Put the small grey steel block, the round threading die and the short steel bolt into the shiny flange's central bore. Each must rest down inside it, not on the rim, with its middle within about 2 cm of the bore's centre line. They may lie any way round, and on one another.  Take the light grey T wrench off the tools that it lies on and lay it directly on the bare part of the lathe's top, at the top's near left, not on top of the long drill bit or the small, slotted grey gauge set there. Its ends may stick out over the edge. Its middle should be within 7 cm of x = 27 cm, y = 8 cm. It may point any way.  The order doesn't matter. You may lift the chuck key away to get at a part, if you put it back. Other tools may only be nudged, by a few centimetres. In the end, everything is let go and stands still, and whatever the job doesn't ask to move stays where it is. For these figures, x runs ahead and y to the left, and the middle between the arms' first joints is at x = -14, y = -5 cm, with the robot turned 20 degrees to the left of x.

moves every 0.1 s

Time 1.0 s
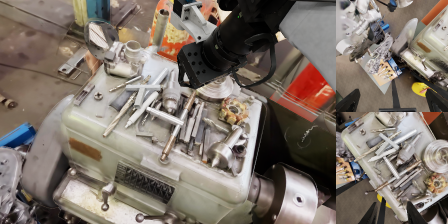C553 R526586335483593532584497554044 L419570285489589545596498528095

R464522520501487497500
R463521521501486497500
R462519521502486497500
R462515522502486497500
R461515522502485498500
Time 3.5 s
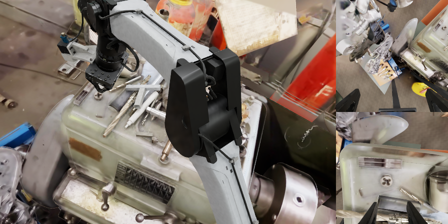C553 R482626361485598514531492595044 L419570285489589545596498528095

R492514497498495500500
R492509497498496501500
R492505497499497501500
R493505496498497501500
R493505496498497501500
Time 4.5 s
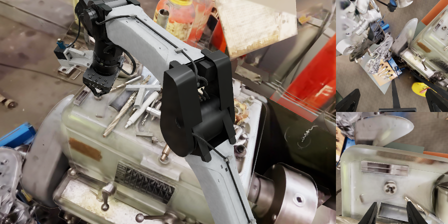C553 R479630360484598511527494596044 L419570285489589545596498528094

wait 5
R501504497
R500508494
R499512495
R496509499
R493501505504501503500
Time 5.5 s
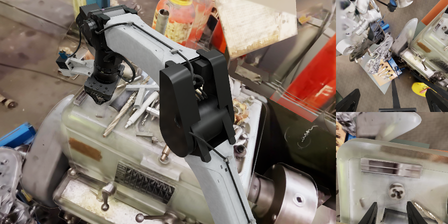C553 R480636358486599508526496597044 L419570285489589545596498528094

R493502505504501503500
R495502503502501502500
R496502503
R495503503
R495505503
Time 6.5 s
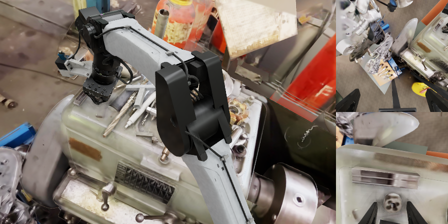C553 R479639360484598510526495596044 L419570285489589545596498528094

R496501501
R496501501
R496501501
R496501501
R496501501
R498502501
R499502501
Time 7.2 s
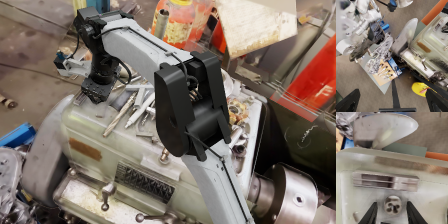C553 R478639360484598510527494596044 L419570285489589545596498528094

hold
hold
hold
hold
R501501500500500500486
R501502500500500500486
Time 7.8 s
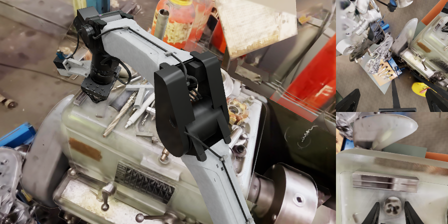C553 R477639361483598511527494596037 L419570285489589545596498528094

R501502500500500500463
R502502499500500499470
R502502499500500499477
R503502498500500499477
R502502498500500499477
R509490500
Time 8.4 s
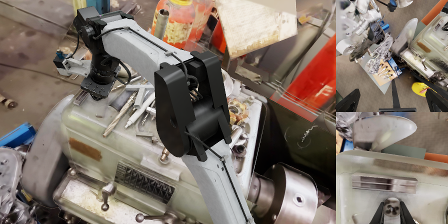C553 R477639361482598511527494596023 L419570285489589545596498528094

R516478502
R531462506
R544447511501501500490
R555434517504502502490
R539438515506501504490
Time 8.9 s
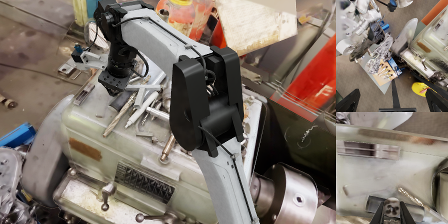C553 R488634363486599508529496596023 L419570285489589545596498528094

R537437511508500505490
R535453507506499504490
R539463506504498503490
R544467510505499503490
R532472508504499503490
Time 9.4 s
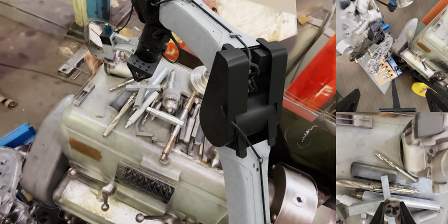C553 R506622368484598513533492594023 L419570285489589545596498528094

R530474507505499503490
R530476509506498504490
R536477510507498504490
R529476511508499504490
R531475514509499504490
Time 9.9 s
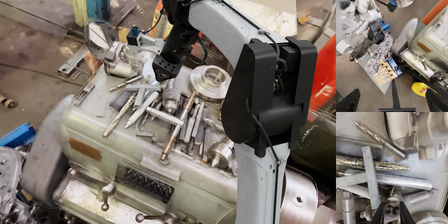C553 R518622370484598513535493594023 L419570285489589545596498528094

R531475514509499505490
R535476515509498505490
R527476512508499504490
R530476513508499503490
R531477513508498503490
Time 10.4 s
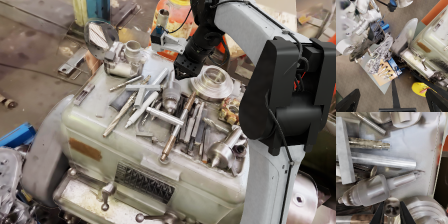C553 R532622374482597517537490592023 L419570285489589545596498528094

R536477513508498504490
R528478511508498504490
R530481512508499503490
R526483511508498503490
R525484511508498503490
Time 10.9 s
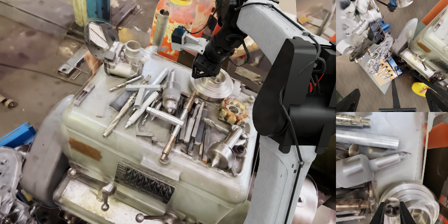C553 R545622377480596521538488592023 L419570285489589545596498528094

R525486511507498503490
R520486509506499502490
R514488508506498502490
R510490507505498502490
R510492507505498502490
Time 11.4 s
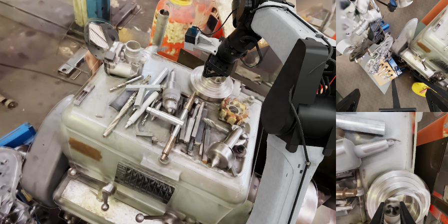C553 R553622379480595524539485591023 L419570285489589545596498528094

R509493506504498502490
R511495506503499502490
R510496505503499502490
R509496506503499502490
R508496506503499502490
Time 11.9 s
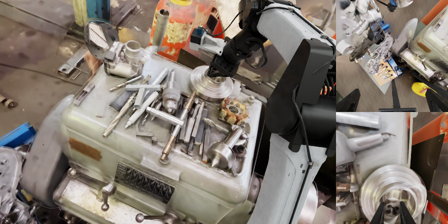C553 R556622380479594526539484591023 L419570285489589545596498528094

R505496505503499502490
R503496504
R501495503
R501494502
R501493502
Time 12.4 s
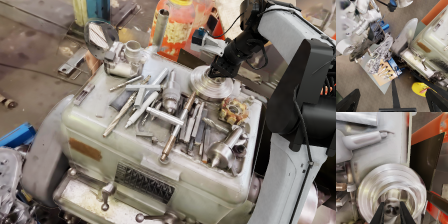C553 R557623381479594526539484591023 L419570285489589545596498528094

R501493503
R501493502
R501493502
R500494502
R500494502
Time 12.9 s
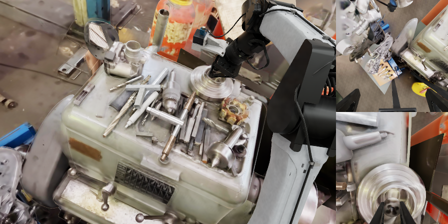C553 R557623381477594527539484591023 L419570285489589545596498528094

R500494502
R500494502
R500494502
R500495502
R500496501
R500497500
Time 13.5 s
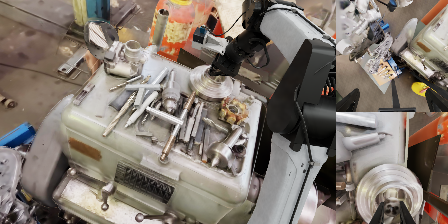C553 R557622382477593528538483591023 L419570285489589545596498528094

R500498500
R500498500
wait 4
R502503498
R504507497
R503512499
R503518500
R502519503
R501520504
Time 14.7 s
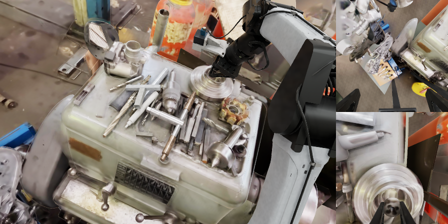C553 R558623382477593529539481590023 L419570285489589545596498528094

R501521504
R501524502
R501526500496500500490
R501528499495500500490
R501528497495500500514
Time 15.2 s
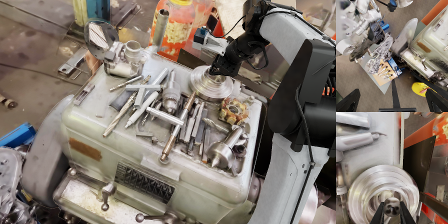C553 R558623384478592531539479590024 L419570285489589545596498528094

R501526497495500500507
R501524497496500500506
R501524497495500500500
R501524496495500500500
R501521496495500500500
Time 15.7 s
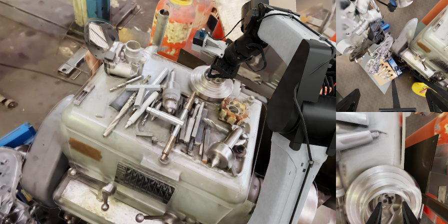C553 R558625384477592531539480590030 L419570285489589545596498528094

R501517496496500500500
R501511496496500499500
R501504496496500499500
R501493493496500499500
R501483491496500499500
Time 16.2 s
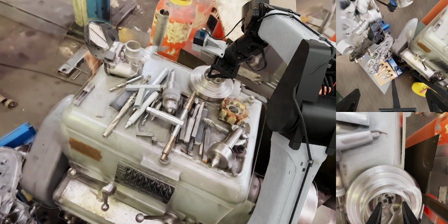C553 R558625384477593530539481590030 L419570285489589545596498528094

R499470486496506498500
R498457483497512498500
R490455476500517497500
R480452469502518497500
R474454468504517497500
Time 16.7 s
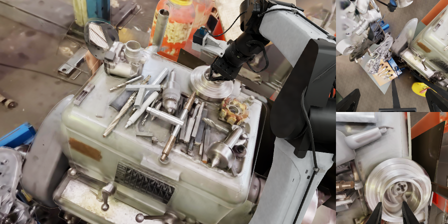C553 R556621375483595526550486585030 L419570285489589545596498528094

R470465466503517498500
R473476469503518498500
R476480470503520497500
R475477473505520497500
R474475475507521497500
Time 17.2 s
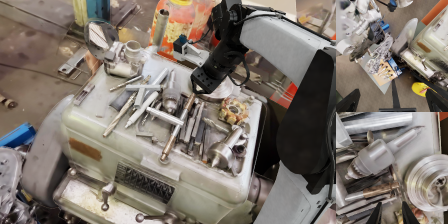C553 R545620361491597522562489577030 L419570285489589545596498528094

R475475474508521498500
R475476473508521498500
R476477473507521498500
R476478474507521498500
R476479472507522498500
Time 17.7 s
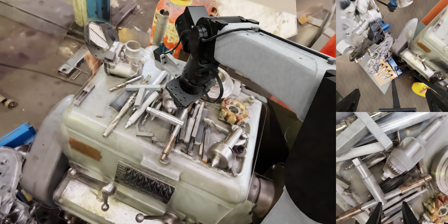C553 R531620347500597522576485563030 L419570285489589545596498528094

R476480470506523498500
R477480468505522499500
R478483468505523499500
R480486466505524498500
R482487468504523498500
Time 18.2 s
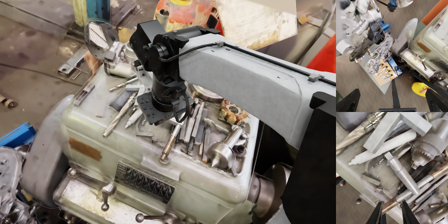C553 R518621333509597521587482546030 L419570285489589545596498528094

R487493475504523498500
R494499482504523498500
R498504487504522498500
R500504491503517497500
R501502496504514498500
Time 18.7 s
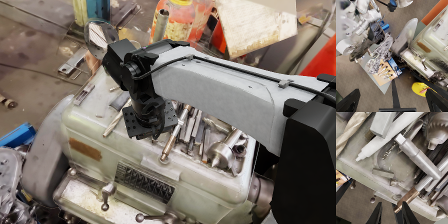C553 R514625326515597518594480527030 L419570285489589545596498528094

R503500501505511499500
R504499503505509499500
R502499504505507499500
R501498506505506499500
R502498506505505499500
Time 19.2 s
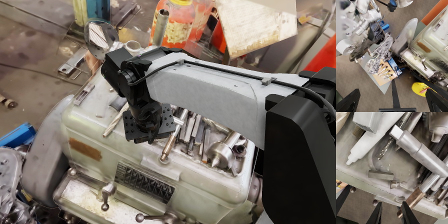C553 R515630325518597515596479518030 L419570285489589545596498528094

R502497506505505499500
R502495505505505499500
R502492506505504499500
R502490505505503499500
R502489505504502499500
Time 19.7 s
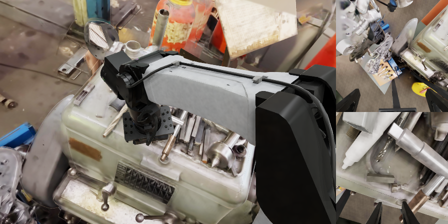C553 R515632325519597515597479514030 L419570285489589545596498528094

R502489505504501499500
R502489505504501499500
R501489505504501499500
R500489505504501500500
R499490504503500501500
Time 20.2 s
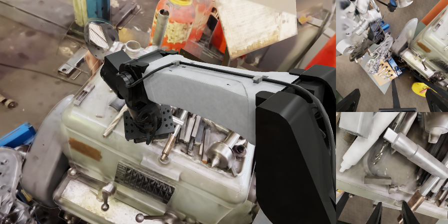C553 R516631327521596517596477513030 L419570285489589545596498528094

R499492502
R499493500
R499495500
R499497500
hold
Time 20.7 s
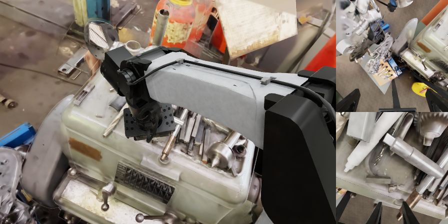C553 R515629327520596519597477512030 L419570285489589545596498528094

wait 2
R502507497
R506513495500499500500
R507518496
R506520498
R503518503
R502517505
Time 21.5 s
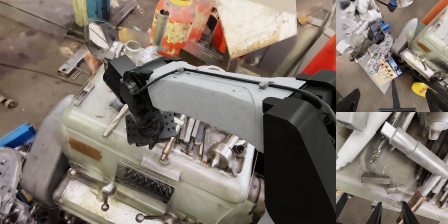C553 R517632325520596519596477513030 L419570285489589545596498528094

R503515503
R504516503
R504518501
R505519501
R505521501497500498500
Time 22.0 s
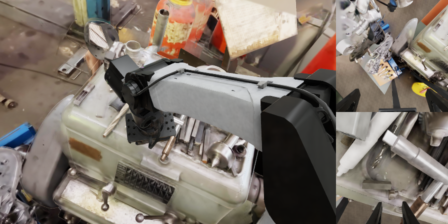C553 R516634327518596521597479513030 L419570285489589545596498528094

R505520501497500498500
R504519502497500498500
R504517500497500498500
R504516499497500498500
R504514499498500498500
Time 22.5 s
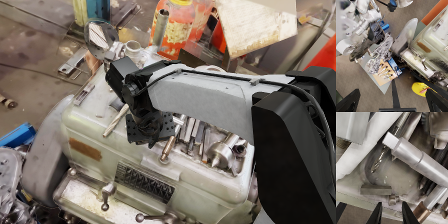C553 R516635328519596521597478513030 L419570285489589545596498528094

R504514499498500498500
R505514498497500498500
R505512498497500498500
R504507498
R501503499
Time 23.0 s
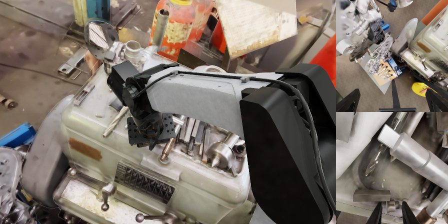C553 R517638328520596519596477514030 L419570285489589545596498528094

hold
hold
R500500499500500500470
R500500499500500500470
R500500499500500500483
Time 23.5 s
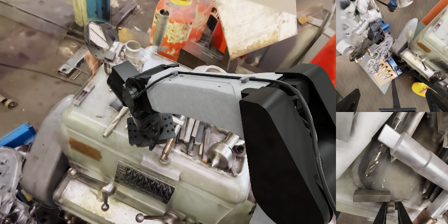C553 R517639328520596519596477514018 L419570285489589545596498528094

R500500499500500500483
R500500499500500500483
R501486501
R503473504
R507456510500493500490
R509442516500487500490
R514440519500480499490
R516446519498476498490
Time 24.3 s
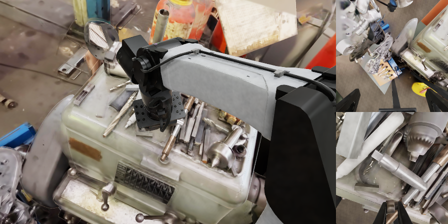C553 R521625334519596521594476524018 L419570285489589545596498528094

R522461521497474496490
R525472525496474496490
R521479521497478497490
R520484525497477498490
R519489529497476499490
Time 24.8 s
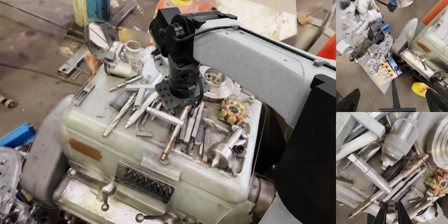C553 R532617343519596521584473547018 L419570285489589545596498528094

R516493528497479499490
R519494531498479499490
R519493533499477499490
R515492531500479500490
R518492534500478500490
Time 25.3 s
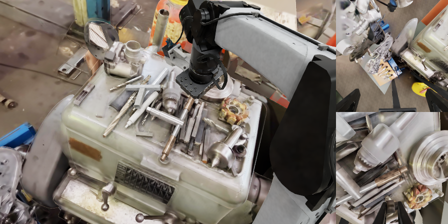C553 R542617353517596520572474564018 L419570285489589545596498528094

R518492536500477500490
R515493533500479500490
R518493533499478500490
R518494533499477500490
R515494530499479500490
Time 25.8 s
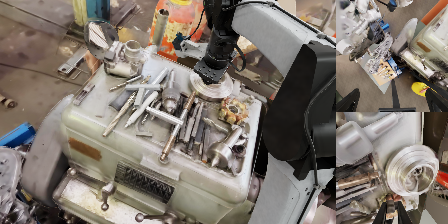C553 R552616367514596522553473580018 L419570285489589545596498528094

R517498527498480500490
R514500523498480500490
R511500522498481500490
R510500518498484501490
R506500515499486501490
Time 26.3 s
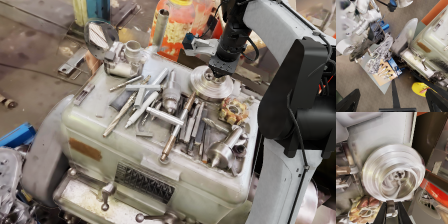C553 R560618376512597522536475590018 L419570285489589545596498528094

R504500512499489501490
R502500509499491502490
R502499509500492502490
R502499508500493502490
R502499508500494502490
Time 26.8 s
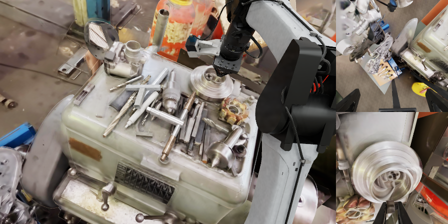C553 R563620379511597522527476593018 L419570285489589545596498528094

R501499510500494502490
R500499508500495502490
R499498505500496502490
R498497502500497503490
R497496502501498503490
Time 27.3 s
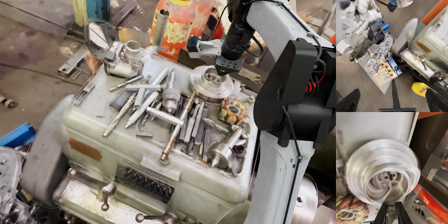C553 R564621381511597522523476594018 L419570285489589545596498528094

R497495503501499503490
R497495503501499503490
R497495503
R498498501
hold
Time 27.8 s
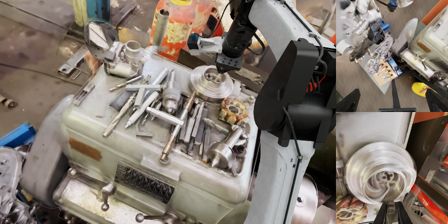C553 R563619382508597523523476594018 L419570285489589545596498528094

hold
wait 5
R500505498
R498510496
R499515497
R499513501
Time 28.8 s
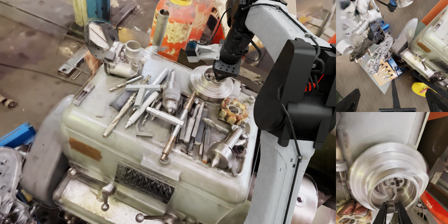C553 R563625379508598519523480595018 L419570285489589545596498528094

R499506507504500500490
R499505509505500500490
R499505508504500500490
R500507506
R500505505
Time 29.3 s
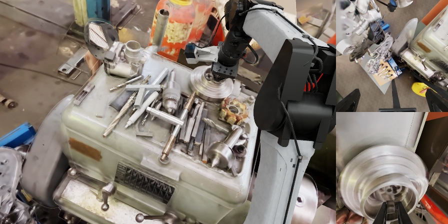C553 R563627381508597522523477595018 L419570285489589545596498528094

R500506503
R500506502501500500514
R500505501500500500507
R500504501500500500505
R500504501
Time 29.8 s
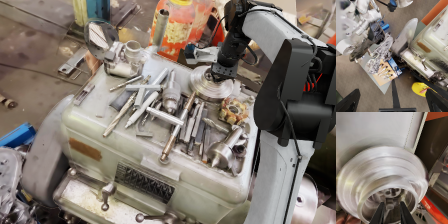C553 R563628382508597522523477594024 L419570285489589545596498528094

R500503501
hold
hold
R500495500
R500489500
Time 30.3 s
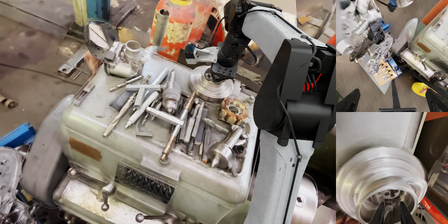C553 R563628382508597523523476594024 L419570285489589545596498528094

R499478498
R499468496
R493459485498498502500
R487454473496496504500
R477462464496495504505
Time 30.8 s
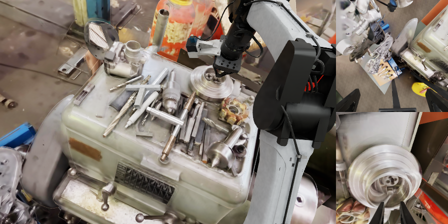C553 R562621380506598520522479595025 L419570285489589545596498528094

R470467460498495504505
R464473459499495504500
R460481462500495505500
R461487465500496505500
R464489467501498505500
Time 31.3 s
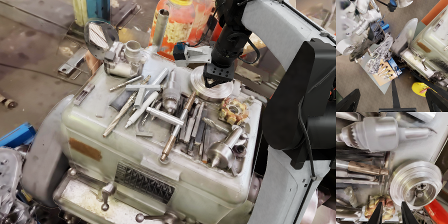C553 R550617364501599514516487598028 L419570285489589545596498528094

R464487470502498505500
R463486470503498505500
R463486470503498505500
R463487469502498506500
R464488469502498506500
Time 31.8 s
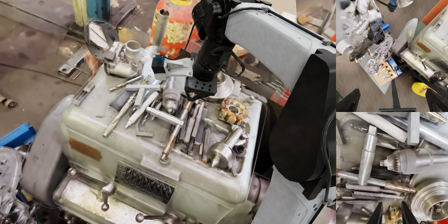C553 R537618352496599511511489599028 L419570285489589545596498528094

R465488469502499506500
R464490468501499506500
R463491468501499506500
R464493469501499506500
R467501473501498506500
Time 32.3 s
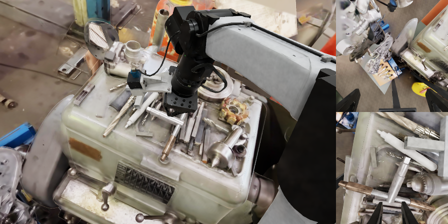C553 R525619340492599508507492599028 L419570285489589545596498528094

R471506478501498506500
R476509484501499506500
R478506489501499506500
R482500494502500506500
R486499497503500505500
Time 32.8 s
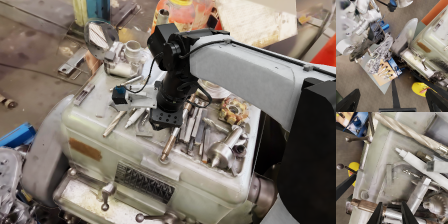C553 R517625334488599506505495600028 L419570285489589545596498528094

R489502498502500505500
R491503498502499504500
R491502499501499504500
R491502498501499503500
R491503498501499503500
